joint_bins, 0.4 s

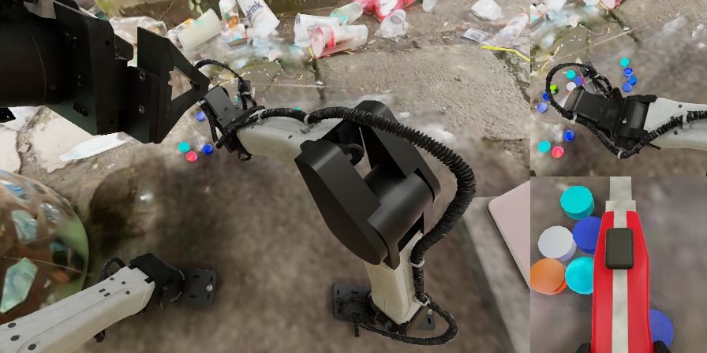R joints 47 126 87 -18 27 37, 417 101 46, 66 4 -75, 4 -100 -2, 35. L joints -26 66 106 -80 0 0, 222 122 413, 68 -33 -66, -44 -90 0, 94. Camera 57 -2 557, 38 7 -92, 9 -100 -4

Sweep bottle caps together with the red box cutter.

128 128 128 128 128 128 0 128 128 128 128 128 128 255
